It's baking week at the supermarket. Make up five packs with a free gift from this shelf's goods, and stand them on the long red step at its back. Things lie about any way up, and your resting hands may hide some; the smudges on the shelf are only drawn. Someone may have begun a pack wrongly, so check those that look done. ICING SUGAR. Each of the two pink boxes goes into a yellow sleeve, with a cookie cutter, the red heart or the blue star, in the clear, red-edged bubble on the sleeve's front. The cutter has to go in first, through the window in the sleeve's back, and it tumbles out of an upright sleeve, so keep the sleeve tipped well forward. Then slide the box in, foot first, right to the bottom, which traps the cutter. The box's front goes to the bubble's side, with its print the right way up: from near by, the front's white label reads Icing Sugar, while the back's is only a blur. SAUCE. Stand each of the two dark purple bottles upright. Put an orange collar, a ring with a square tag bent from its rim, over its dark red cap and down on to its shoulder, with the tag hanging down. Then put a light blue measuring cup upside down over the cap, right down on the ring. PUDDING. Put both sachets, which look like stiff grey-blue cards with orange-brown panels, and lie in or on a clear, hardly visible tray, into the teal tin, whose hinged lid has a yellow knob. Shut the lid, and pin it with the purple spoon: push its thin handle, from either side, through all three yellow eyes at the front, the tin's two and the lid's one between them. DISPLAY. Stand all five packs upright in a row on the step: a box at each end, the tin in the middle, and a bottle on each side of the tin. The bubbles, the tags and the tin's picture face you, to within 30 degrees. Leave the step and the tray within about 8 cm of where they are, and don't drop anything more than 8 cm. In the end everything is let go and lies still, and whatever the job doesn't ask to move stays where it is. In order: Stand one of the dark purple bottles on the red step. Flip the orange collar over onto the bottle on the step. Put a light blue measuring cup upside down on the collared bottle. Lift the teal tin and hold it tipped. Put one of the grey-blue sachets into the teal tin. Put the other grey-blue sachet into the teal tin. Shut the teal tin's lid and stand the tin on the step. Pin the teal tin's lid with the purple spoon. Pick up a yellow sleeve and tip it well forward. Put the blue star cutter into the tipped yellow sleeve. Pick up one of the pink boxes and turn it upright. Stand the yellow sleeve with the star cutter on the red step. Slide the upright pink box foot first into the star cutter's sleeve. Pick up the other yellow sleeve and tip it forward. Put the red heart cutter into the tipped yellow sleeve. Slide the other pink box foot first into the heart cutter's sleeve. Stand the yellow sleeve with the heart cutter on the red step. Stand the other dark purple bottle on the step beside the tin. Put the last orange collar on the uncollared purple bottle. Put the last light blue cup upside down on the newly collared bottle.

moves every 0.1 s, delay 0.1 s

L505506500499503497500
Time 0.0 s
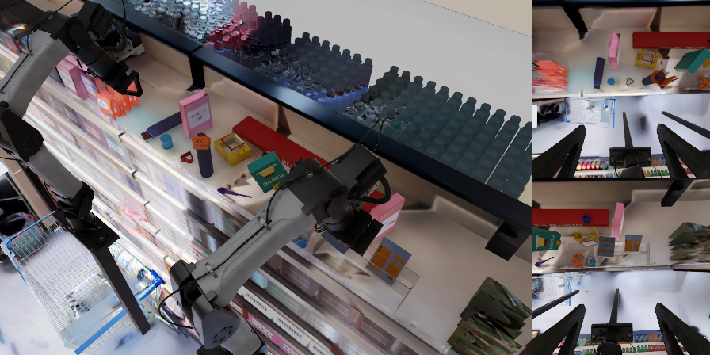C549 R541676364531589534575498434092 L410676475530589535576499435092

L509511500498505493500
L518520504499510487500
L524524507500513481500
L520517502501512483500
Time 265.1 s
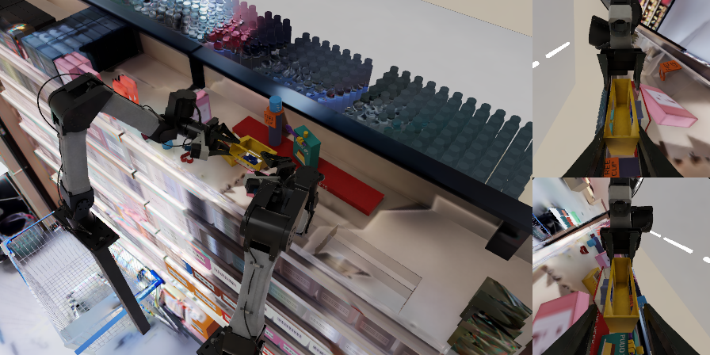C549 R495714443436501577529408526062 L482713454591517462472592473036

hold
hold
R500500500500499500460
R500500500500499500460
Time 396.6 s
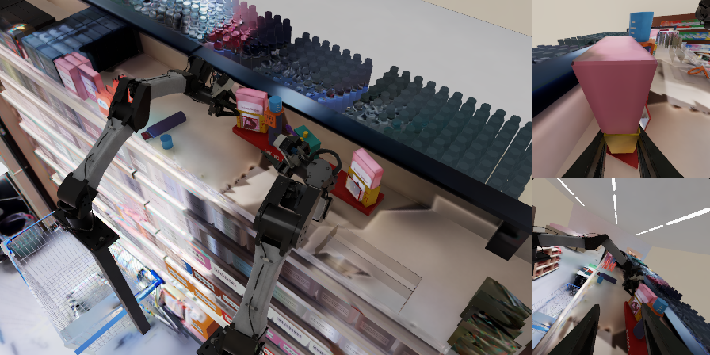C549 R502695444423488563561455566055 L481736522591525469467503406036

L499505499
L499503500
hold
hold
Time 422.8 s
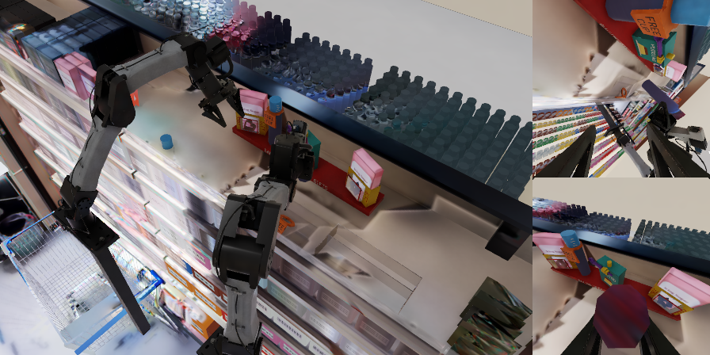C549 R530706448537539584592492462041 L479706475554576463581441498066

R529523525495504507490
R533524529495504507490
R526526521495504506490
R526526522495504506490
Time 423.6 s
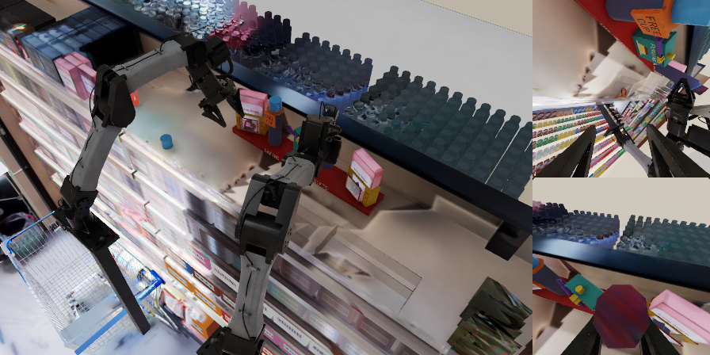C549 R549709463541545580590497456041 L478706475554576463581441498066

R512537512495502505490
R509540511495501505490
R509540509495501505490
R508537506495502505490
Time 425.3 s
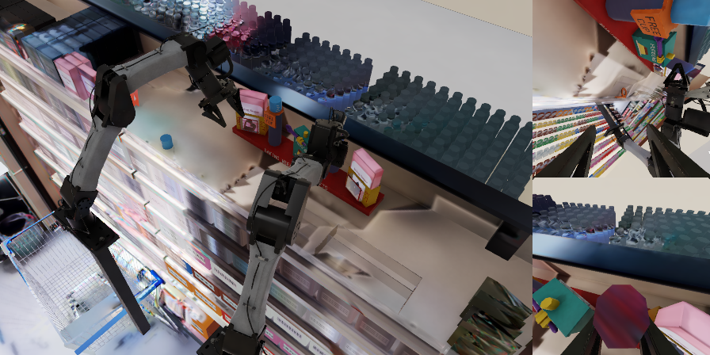C549 R553722467540548578589498455041 L479706475554576463581441498066

R500510497
R499502498
hold
hold
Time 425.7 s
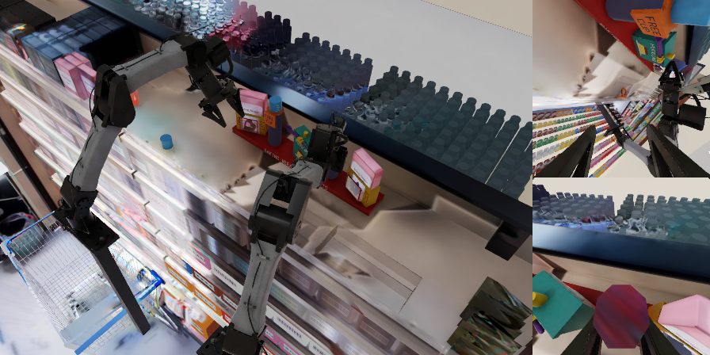C549 R553724467540550577589499454041 L479706475554576463581441498066

R500500499
R500500500
R500503500500499500490
R500506500
R500506500499499500490
R500505501
R501504502
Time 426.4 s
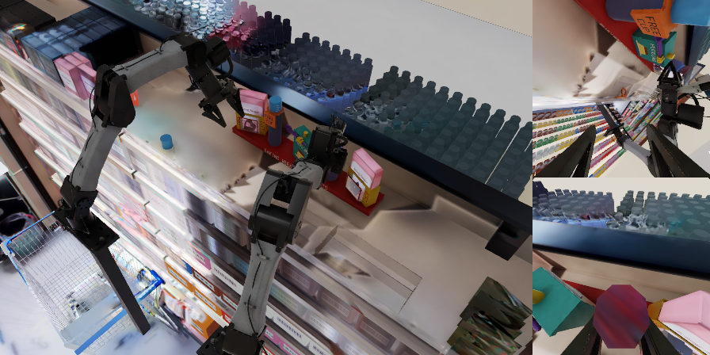C549 R553725466540550577589499454041 L479706475554576463581441498066

R501504502
R501504502
R501504502
R501504502
R501504502
R500503502
hold
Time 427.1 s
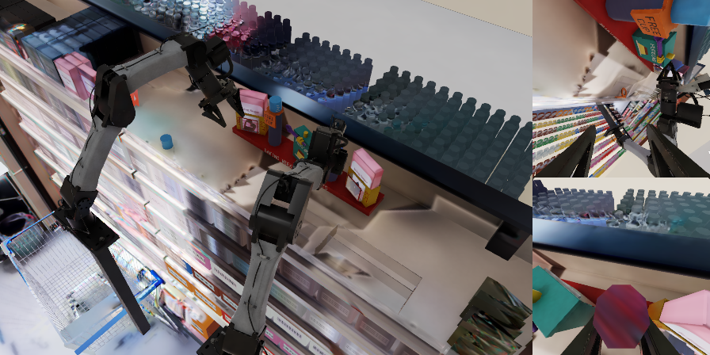C549 R553726466539551577589499455041 L479706475554576463581441498066

hold
hold
R500501501500499499522
R500500501500499499522
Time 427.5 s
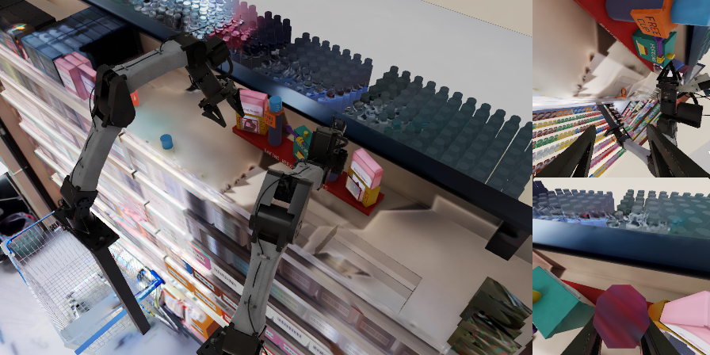C549 R553726466539550577589499455042 L479706475554576463581441498066

R500501500500500500519
R499503498
R500503498
R500503499
R500503499
R500503499
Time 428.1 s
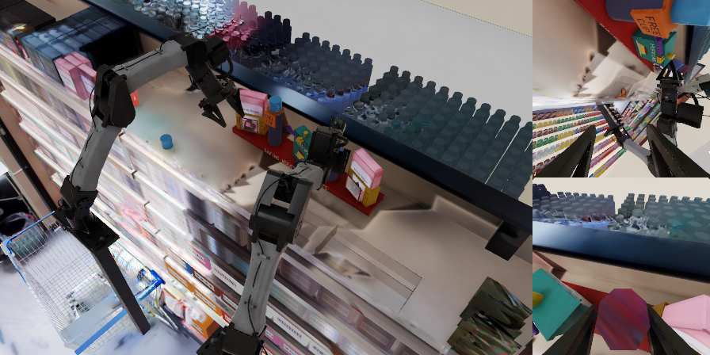C549 R553726467539549578589499455061 L479706475554576463581441498066

hold
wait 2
R497494496
R494488492
R489474483
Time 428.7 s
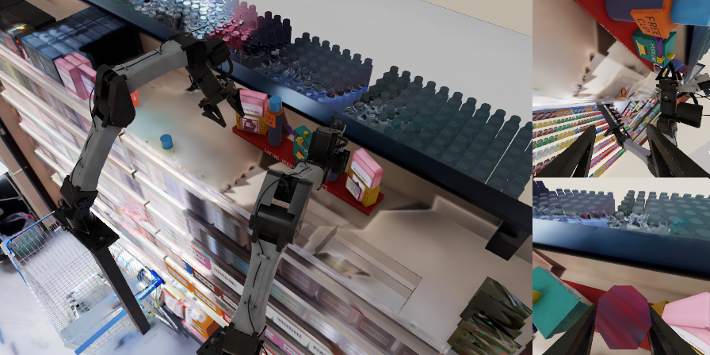C549 R552727465539552576589499455061 L479706475554576463581441498066

R484460475
R479450469503502501500
R476449468503504502500
R482464476502504502500
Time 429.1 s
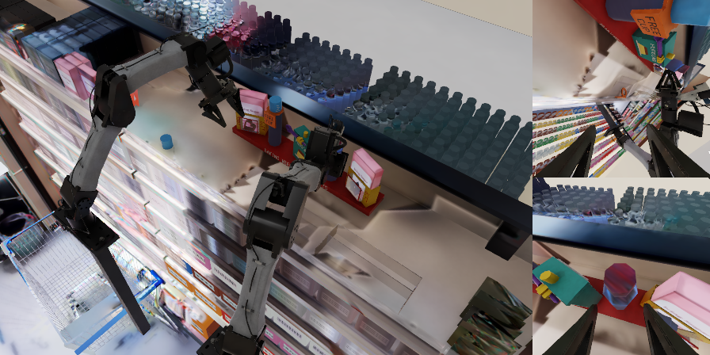C549 R549718457539554575589500454061 L479706475554576463581441498066

R478488478498507505500
R471508476493508508500
R470513475491509509500
R471507475493510508500
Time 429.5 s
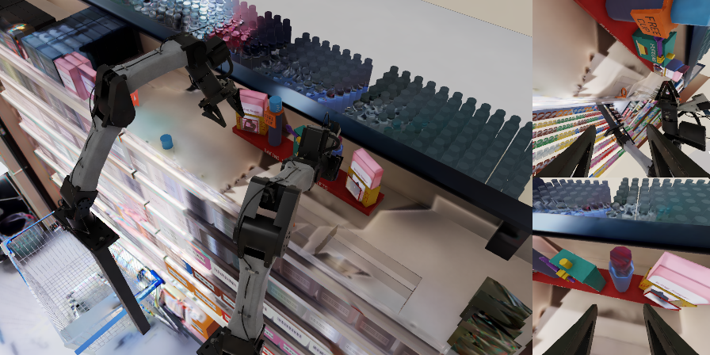C549 R541722449538566565586502448061 L479706475554576463581441498066

R472502473494511508500
R474499474495511508500
R473501475494511508509
R472505474493511509509
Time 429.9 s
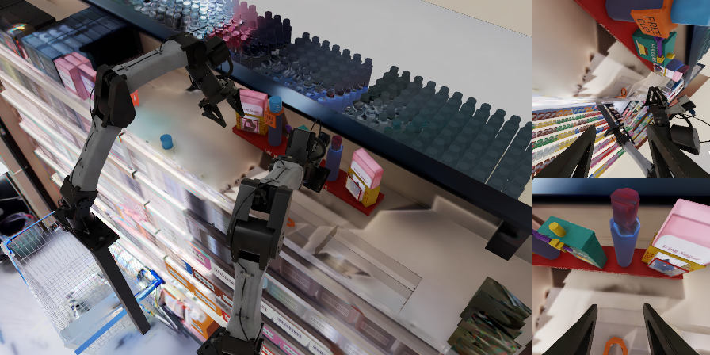C549 R534726441536575555581504441065 L479706475554576463581441498066

R473505475494510508505
R472505475494510508500
R471506473493510508500
R472505475494510507500
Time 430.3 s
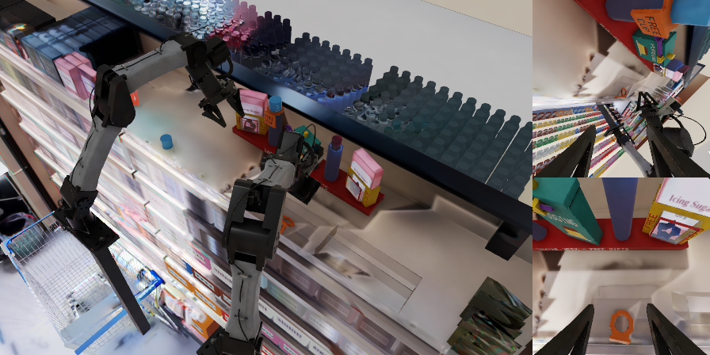C549 R524733432531587539574503433070 L479706475554576463581441498066

R472507474493510507500
R473507473492509507500
R475507474492509506500
R482503482496507504500
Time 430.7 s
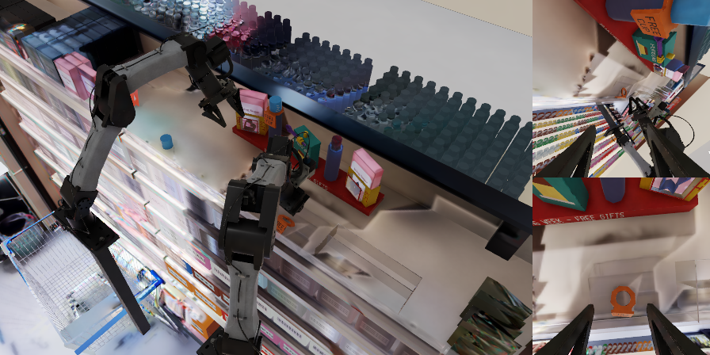C549 R517738424526593525568501427070 L479706475554576463581441498066

R487506487498505503500
R490510489498503502500
R490513489497501502500
R490513491496501502500
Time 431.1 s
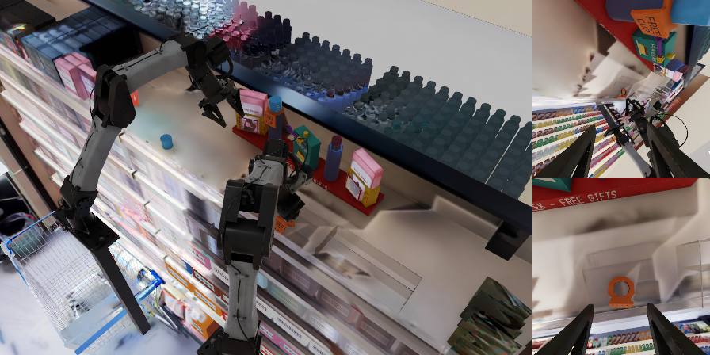C549 R516740421525594522565500424070 L479706475554576463581441498066

R490511493497500502500
R492512495
R494514496
R496517497
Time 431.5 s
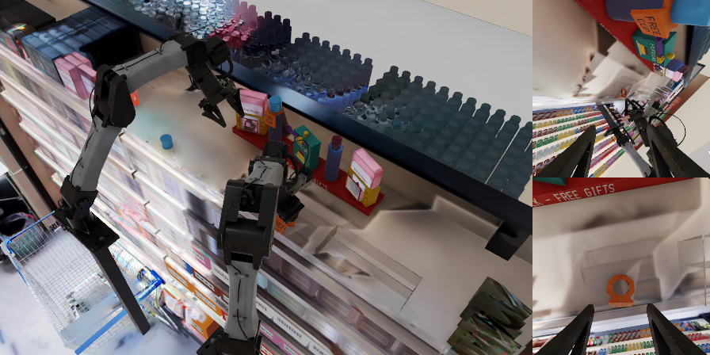C549 R515741421524595522565501424070 L479706475554576463581441498066

R497517497
R499517498498499499500
R498514496
R498512495
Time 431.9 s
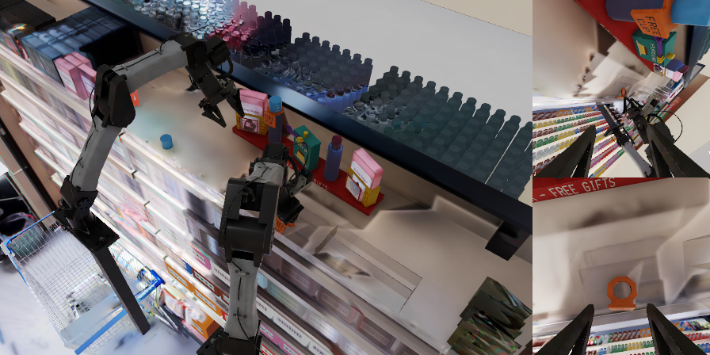C549 R515743422524595522565501424070 L479706475554576463581441498066

R497509495
R498508496
R498508495
R498508495
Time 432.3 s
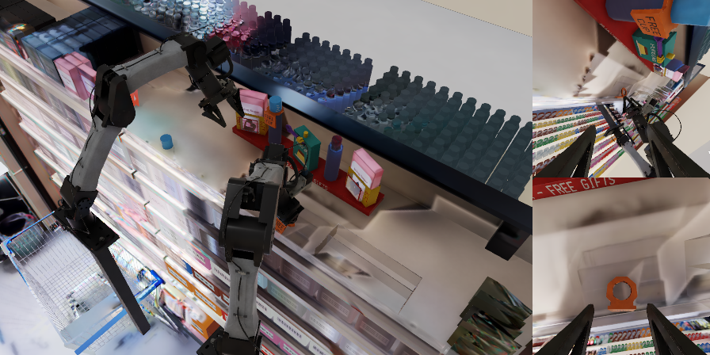C549 R515744421524595521565501424070 L479706475554576463581441498066

R499507496
R499504498
hold
hold
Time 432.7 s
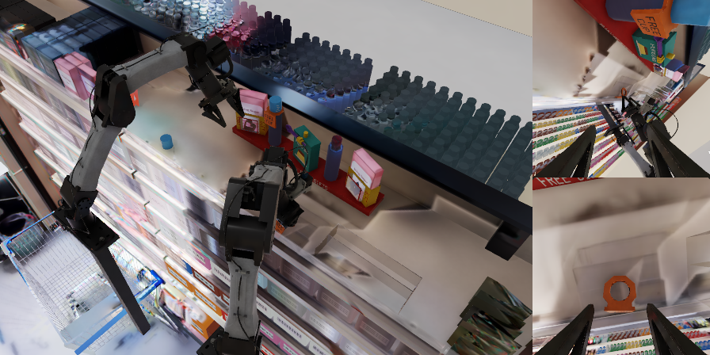C549 R515746421524595520565499424070 L479706475554576463581441498066

hold
hold
hold
hold
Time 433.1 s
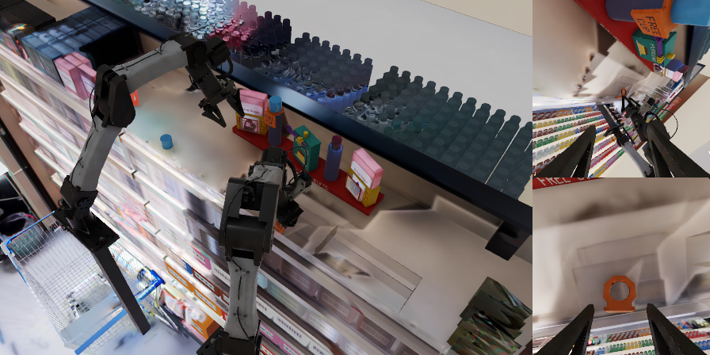C549 R515746421525595520566499424070 L479706475554576463581441498066

hold
R500500500
R501501499500500501500
R500504500
R499508502
R501513502
R502516501
R502513500
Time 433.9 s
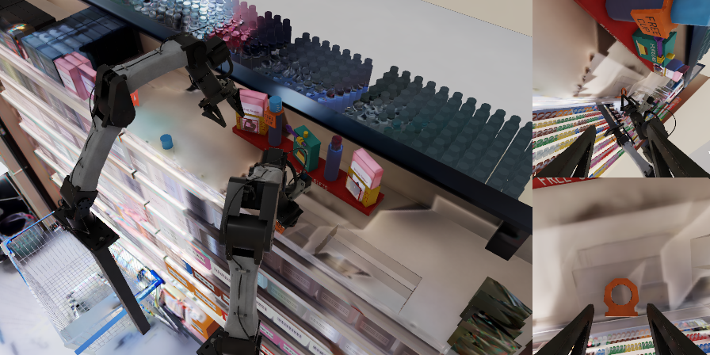C549 R515749422525595521566499425070 L479706475554576463581441498066

R503511501
R504509501
R504510501
R504510500
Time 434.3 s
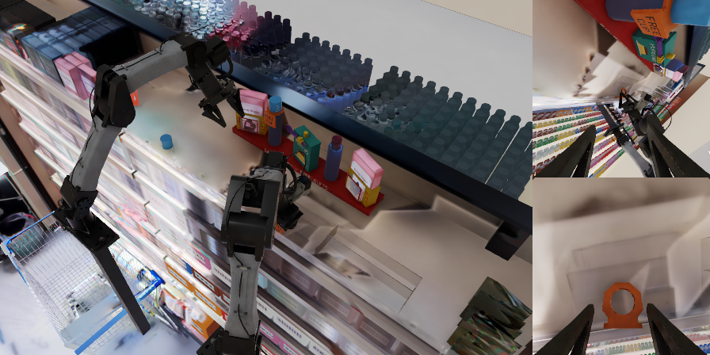C549 R515752422525595521566499425070 L479706475554576463581441498066

R503509500
R503508501
R504508501500500501500
R504506501
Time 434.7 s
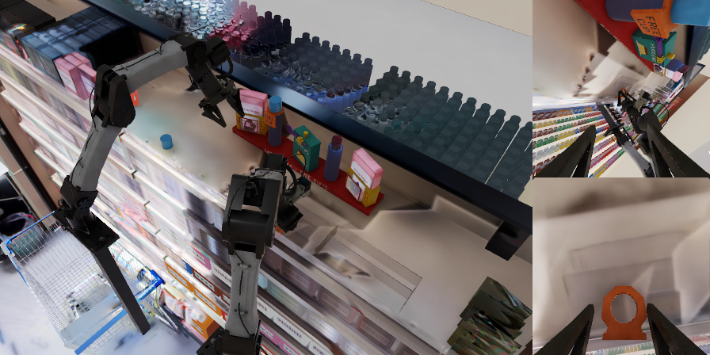C549 R515755423525595521567499426070 L479706475554576463581441498066

R504504500
R504503499
R504502499
R504502499
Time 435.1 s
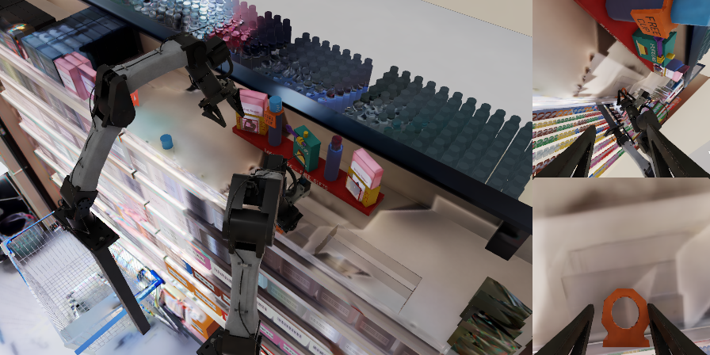C549 R516755423525595521567499426070 L479706475554576463581441498066

R504502499
R503501499
R502500499
hold
hold
